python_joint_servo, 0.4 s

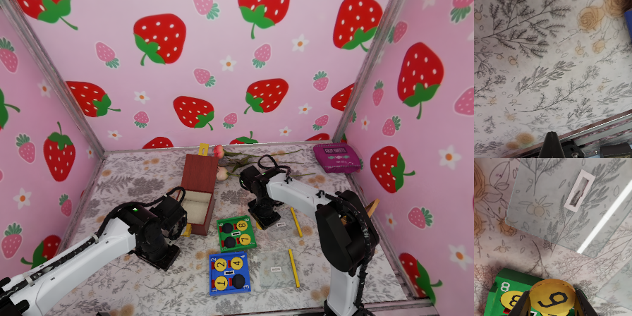R joints 29 109 80 -62 0 90, 302 -135 61, 0 0 -100, -88 -48 0, 39. L joints -38 80 61 -72 0 -7, 173 174 113, -2 1 -100, -51 -86 0, 0. Camera -75 -23 810, 68 -5 -73, -7 -100 0
right.servo_j([0.514, 1.897, 1.392, -1.074, 0.000, 1.579])
right.gripper.move(0.039)
left.servo_j([-0.656, 1.394, 1.061, -1.263, -0.008, -0.120])
left.gripper.move(0.000)

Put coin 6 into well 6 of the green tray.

right.servo_j([0.727, 2.172, 1.788, -1.191, 0.002, 1.230])
right.gripper.move(0.000)
